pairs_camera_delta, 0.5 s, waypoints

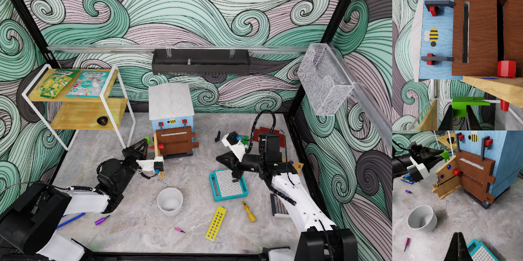R 82 100 783, -83 -4 55, 47 -58 66, 0. L -194 46 849, 36 -73 58, 1 62 78, 15. Camera 885, 0 -65 -76

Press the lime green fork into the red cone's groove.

R: position x=+0 y=+0 z=+0 rotation rx=-0.1 ry=+0.1 rz=+0.2 | L: position x=+1 y=-1 z=+14 rotation rx=-1.0 ry=+0.2 rz=+0.2 grip=-15
